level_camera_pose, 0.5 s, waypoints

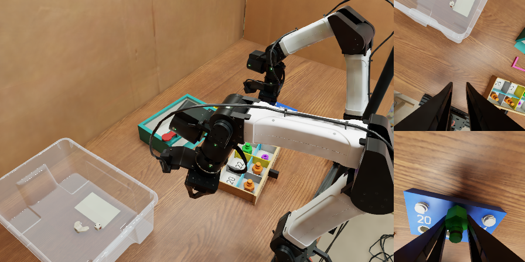R 269 736 967, 1 100 -1, 40 0 92, 32. L -5 586 458, -28 96 6, 17 -1 98, 25. Camera 779, 0 66 75, 100 0 0
R567684492501600499540500592032 L499647364472596506517499598025

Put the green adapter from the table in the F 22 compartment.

R567685492500600499596500528000 L499647364472596506517499598024
